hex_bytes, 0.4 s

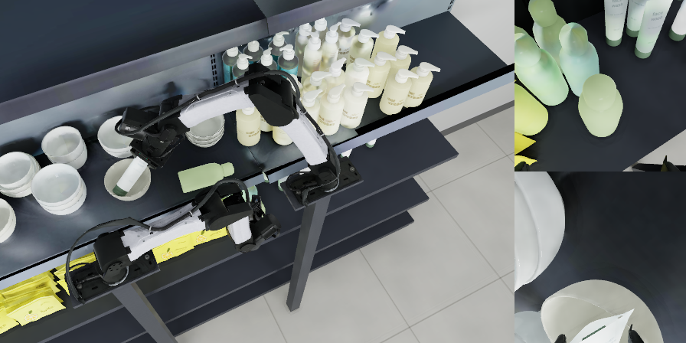R -313 1024 693, -46 87 16, 79 49 -38, 35. L -7 1418 714, 6 62 78, 100 1 -9, 80. Camera 1116, 0 84 54, 100 0 0

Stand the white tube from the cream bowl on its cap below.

7EE78472F8067FD801FFF800800800800800800220
